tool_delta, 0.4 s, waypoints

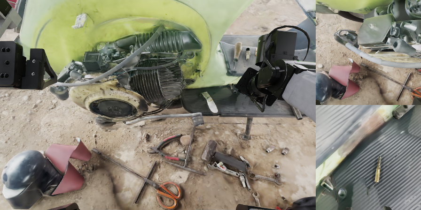R 303 419 309, 37 80 48, 77 2 -63, 31. L -257 249 213, 0 89 45, 100 0 1, 92. Camera 755, 0 86 52, 100 0 0

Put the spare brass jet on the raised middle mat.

R498513565495505502501 L500500500
